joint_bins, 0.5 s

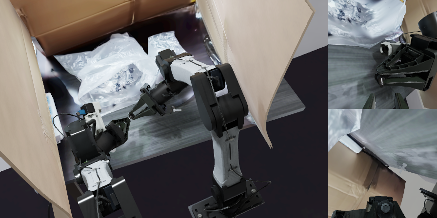R joints 0 113 73 -52 -60 47, 341 -2 90, -2 87 -50, -76 -34 -56, 18. L joints 3 77 26 14 51 -25, 313 37 114, 55 -75 -38, -28 -59 76, 24. Camera -188 130 1048, 46 -20 -86, -41 -91 0

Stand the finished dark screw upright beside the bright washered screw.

128 128 127 129 128 129 0 123 128 128 128 118 127 65
